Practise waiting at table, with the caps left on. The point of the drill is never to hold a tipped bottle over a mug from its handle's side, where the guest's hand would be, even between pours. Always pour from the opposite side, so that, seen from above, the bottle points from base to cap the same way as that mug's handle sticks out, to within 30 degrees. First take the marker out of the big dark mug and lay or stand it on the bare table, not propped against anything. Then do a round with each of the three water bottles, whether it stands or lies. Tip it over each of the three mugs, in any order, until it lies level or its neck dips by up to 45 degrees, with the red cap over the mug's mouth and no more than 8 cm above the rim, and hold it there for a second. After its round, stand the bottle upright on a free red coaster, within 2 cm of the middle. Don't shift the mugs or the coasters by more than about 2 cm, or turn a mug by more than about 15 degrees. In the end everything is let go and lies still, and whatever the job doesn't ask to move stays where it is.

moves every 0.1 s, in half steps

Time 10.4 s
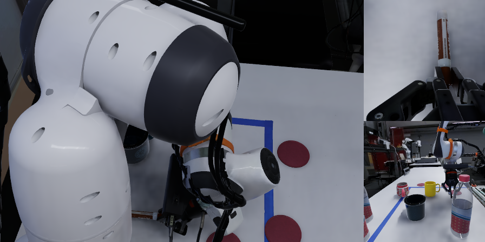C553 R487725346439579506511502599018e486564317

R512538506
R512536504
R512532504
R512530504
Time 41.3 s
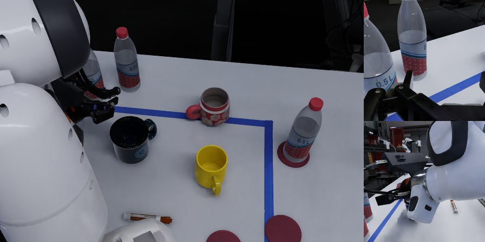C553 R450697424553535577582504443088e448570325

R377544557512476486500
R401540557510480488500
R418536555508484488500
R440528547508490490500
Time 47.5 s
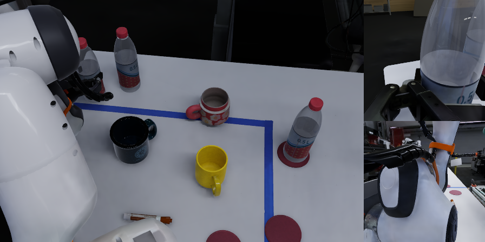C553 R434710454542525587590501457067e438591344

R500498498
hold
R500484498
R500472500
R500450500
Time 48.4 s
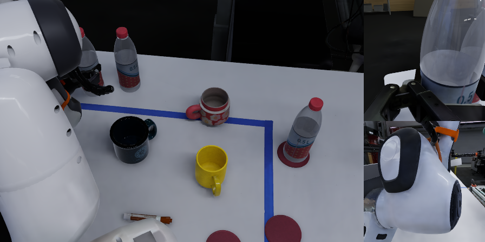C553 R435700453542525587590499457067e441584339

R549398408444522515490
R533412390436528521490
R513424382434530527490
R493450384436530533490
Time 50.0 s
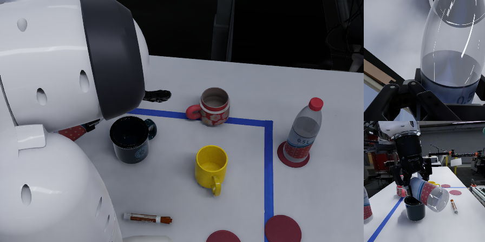C553 R439692392496599485564491424067e465559307

R502496456477514560490
R500494468482512552490
R498494478486512546490
R496492490492510538490
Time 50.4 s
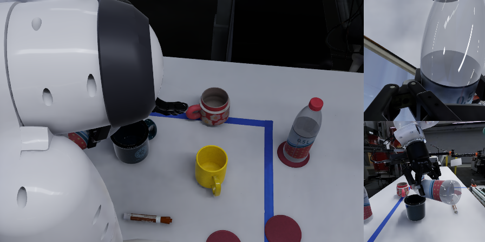C553 R441693382469591472560496420067e468559307

R494494500494508530490
R494492514498506522490
R494492524502504514490
R496492532504504510490
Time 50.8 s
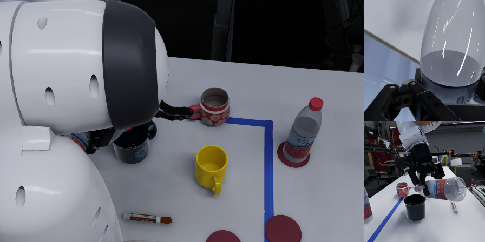C553 R441694378460586469558498419067e469559308

R496492534504504508490
R496492534504504508490
R496492534504502508490
R498492532504502506490
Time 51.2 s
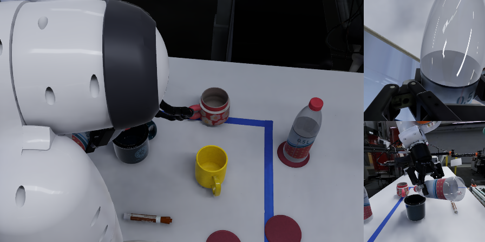C553 R440693379458586471558501418067e469559308

R500494526
R500498518
R500500508
hold
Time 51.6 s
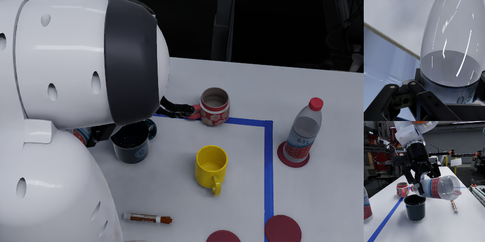C553 R440692382456585472557502418067e469559309

hold
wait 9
R512494512498504504490
R524490526496508508490
R546482552492518516490
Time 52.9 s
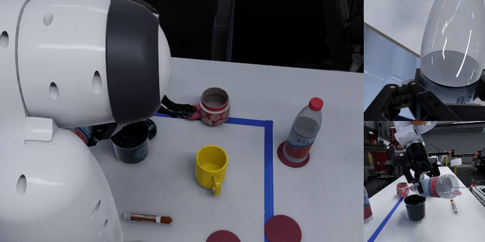C553 R442691383454584471555502417067e470560311

R567478575488524522490
R593480605480536528490
R611484625476544530490
R615494631470554528490
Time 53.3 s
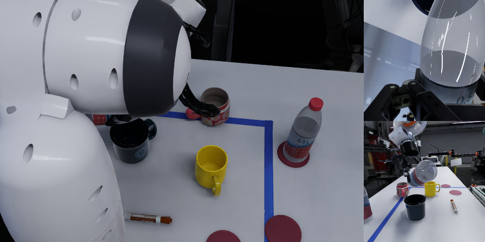C553 R455685395438574476538502408067e475563318

R611504627466560522490
R595512611458566516490
R579514595456568510490
R563514577454570508490
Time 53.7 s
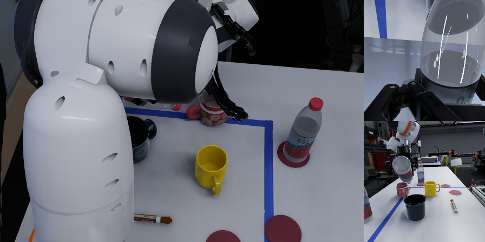C553 R471684410425565489506490401067e482570329

R557512563454570508490
R554508544454572508490
R554508530454574510490
R558510515454574510490
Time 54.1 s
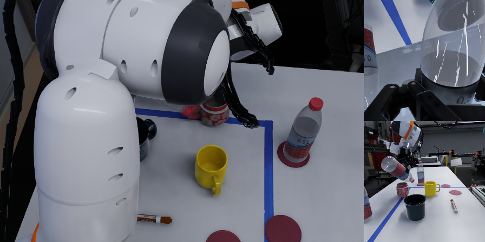C553 R479684418420559504473470408067e486572331

R558514503454576510490
R566522487454578508490
R572524475454578506490
R582522455458572500490
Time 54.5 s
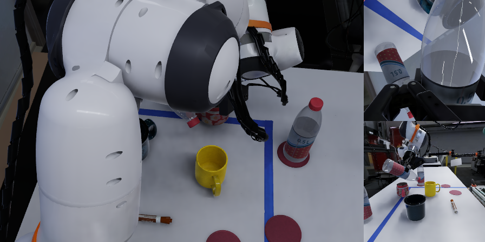C553 R489686418420557519449453427067e488572330

R591518441460566496490
R587516437466554492490
R579514439470544492490
R560512449476534492490
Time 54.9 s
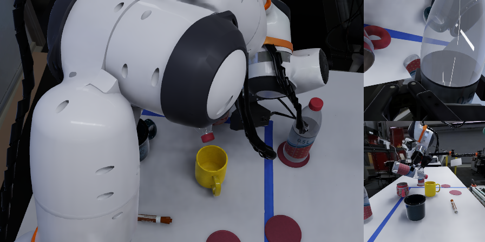C553 R505688410428562532431445453067e489569324

R544514458480524492490
R524514468484516492490
R510512476486510494490
R502512480488506494490
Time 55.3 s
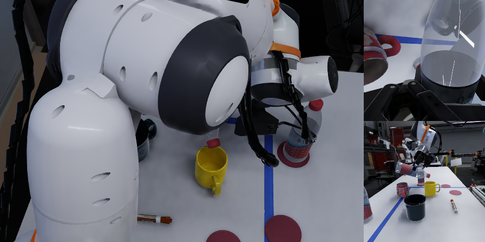C553 R509689408431564535428444460067e490568322

R500510482488504494490
R500510484488504494490
R500510484490504494490
R498506486492502496490
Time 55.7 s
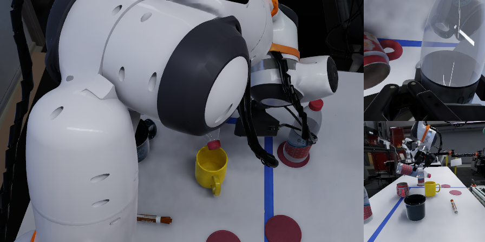C553 R510690407432565534427443462067e489567322

R496504490494502496490
R496502496
hold
hold
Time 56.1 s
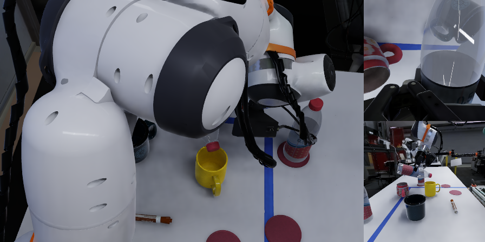C553 R509690406434567533425444464067e489566320

hold
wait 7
R490498508498506504490
R476494514496514506490
R456488530492528512490
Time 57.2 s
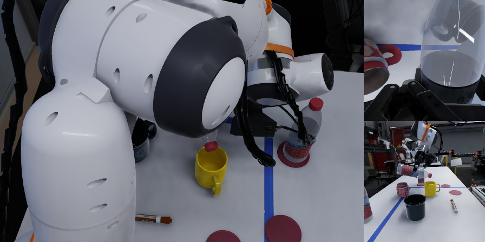C553 R508690406434567533425442468067e488566320

R440480545490542518490
R439474561490556524490
R443472569488566530490
R479474568490574532490
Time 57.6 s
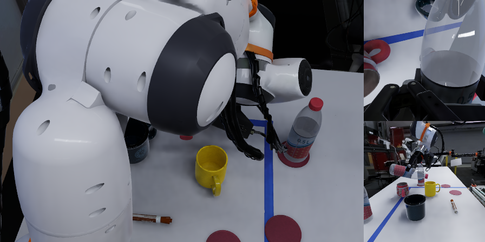C553 R500688415437563546427433491067e485565319

R511478564492578532490
R553484558494580532490
R578488555496580530490
R604494555498580528490
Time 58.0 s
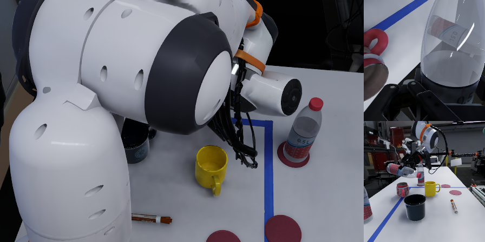C553 R506687424450556566440423520067e484565319

R620500555500582526490
R643512557504582522490
R659524563506582518490
R661534563510572510490
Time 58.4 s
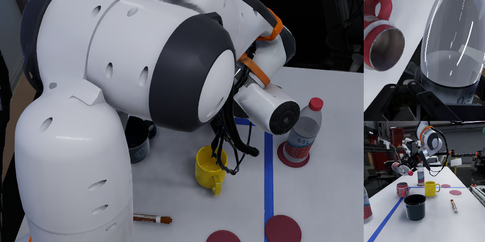C553 R525686431476551583461417539067e486566321

R657540563512564502490
R639542557512552494490
R624542551512544488490
R600536541510532486490
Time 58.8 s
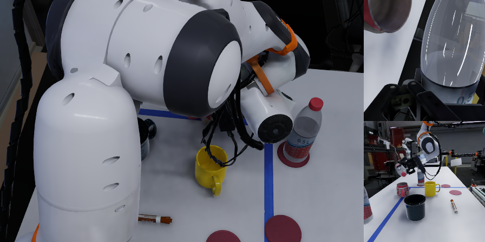C553 R542690437498545589474414543067e488571329

R584530533508526484490
R562522523504516486490
R546514516502510488490
R534508512500506490490
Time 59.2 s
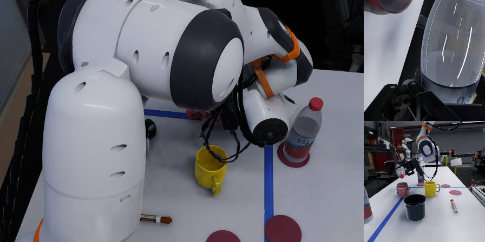C553 R548693439505544590475414543067e490575333

R530504510500506490490
R528504508502506490490
R526504508502504492490
R520506506500504494490
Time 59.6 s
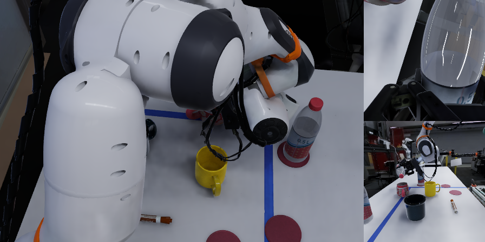C553 R550693440508543590473414543067e490575333

R514506506
R506504504
hold
hold
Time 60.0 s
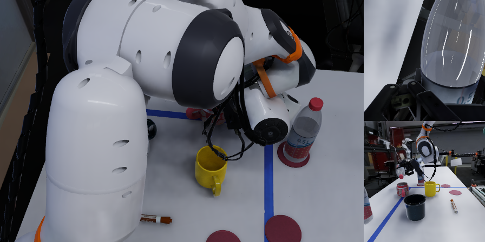C553 R552694440509543590472414544067e490576334

hold
hold
hold
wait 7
R494496494504504508490
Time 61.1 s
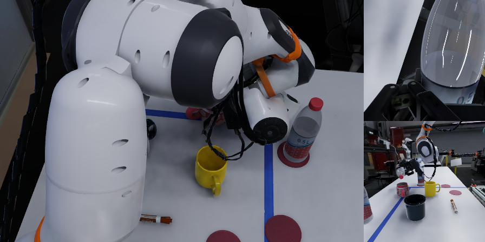C553 R552694440509543590472415544067e490576335

R490494488506508514490
R482490476512516528490
R472486466516522540490
R462480454525526556490
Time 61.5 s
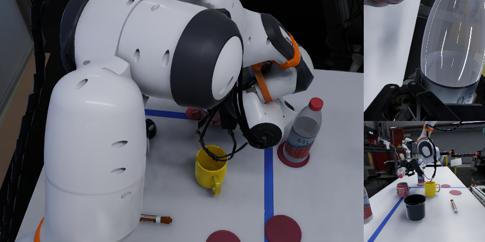C553 R551694438513541590487411543067e490575334

R455476444531528566490
R459472434535528572490
R465472426537528576490
R471472424539526578490
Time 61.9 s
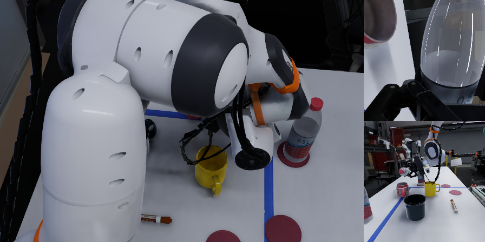C553 R547694430514533593523407529067e491572329

R475472422539524580490
R479472422539522580490
R483472420539518582490
R487474416537514584490
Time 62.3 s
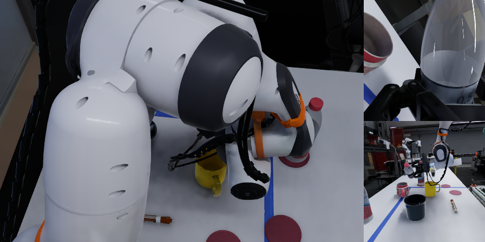C553 R546693420515524596555418512067e494571326

R487476414535510586490
R489482400535506586490
R493486388533504586490
R503496362531502580490
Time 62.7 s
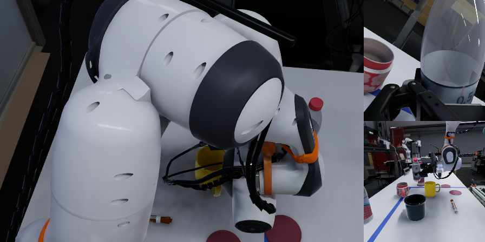C553 R548693405515515598586449495067e500571321

R515506340529500576490
R526510326523500564490
R532514322519500556490
R534514324510498548490
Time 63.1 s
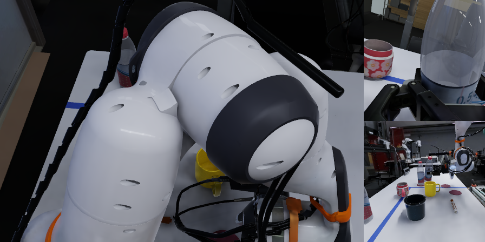C553 R554696378514511598596475489067e509572315

R534512330502496544490
R531508346496496542490
R529504362492496538490
R521502384490496534490
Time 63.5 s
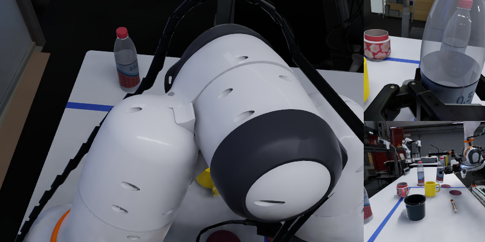C553 R561699356514517597599489488067e515573308

R515506398486496532490
R503514436490496524490
R494520470496496518490
R486522494502494514490
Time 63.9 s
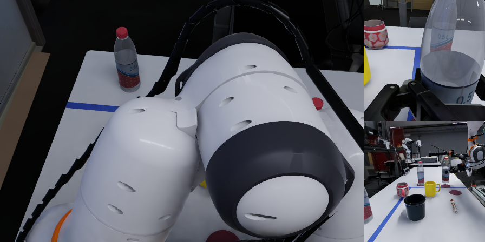C553 R565701342514525596599496486067e516573304

R482530502502492512490
R482532504504494512490
R486530504504494510490
R488524504506494510490
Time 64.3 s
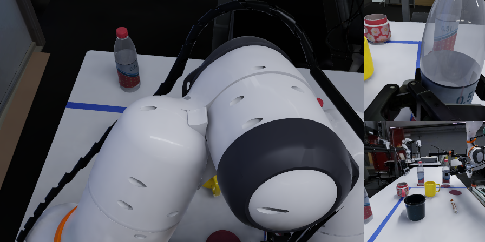C553 R563705342512528595599498488067e518575306

R492518504508496508490
R492512506508498506490
R492508506510498506490
R492504506510498506490
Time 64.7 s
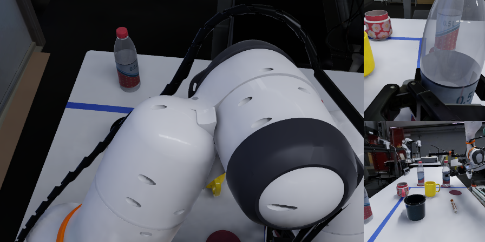C553 R563708342511528595599499489067e520577307

R494504506510498504490
R492502506508498504490
R492502506508498504490
R492502506508498504490
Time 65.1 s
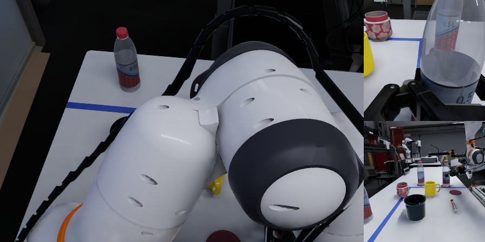C553 R563708342511528595599500489067e521578307

R492502506508498504490
R492502504508498504490
R494502502
R500500500500500500490
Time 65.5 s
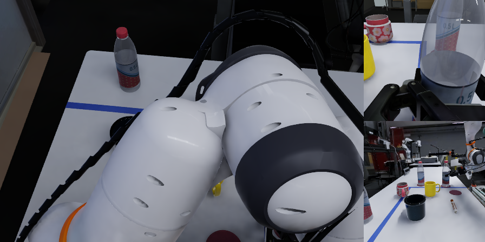C553 R563708343511525596599501489067e522579307

hold
hold
hold
R500500500500500500521
R500498500500500500521
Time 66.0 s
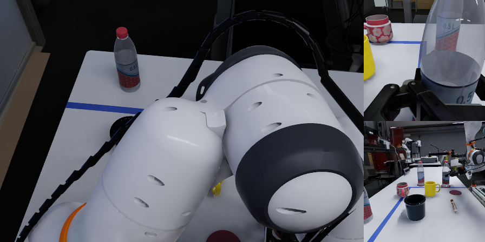C553 R563708343511525596599501489067e522579307

R500488498500500500521
R500476498500500500514
R498460488
R498442478
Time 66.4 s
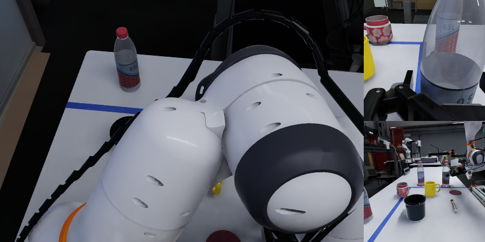C553 R563707343511525596599501489088e522579307

R494432456
R500500500
R500500500
R498510510
